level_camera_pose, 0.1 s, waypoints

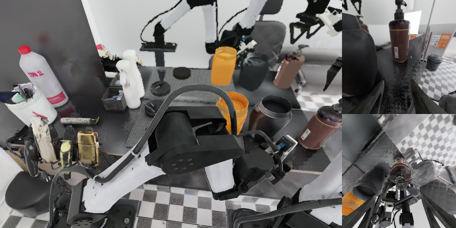R 447 321 360, 0 100 1, 70 0 -71, 91. L 323 496 295, 85 13 50, 50 3 -86, 51. Camera 539, -3 72 69, 100 4 0
R612580340500600501570500429091 L581624324585513550550503414051

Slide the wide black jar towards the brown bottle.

R613580341502600501592499460092 L572619323584507554554502416050
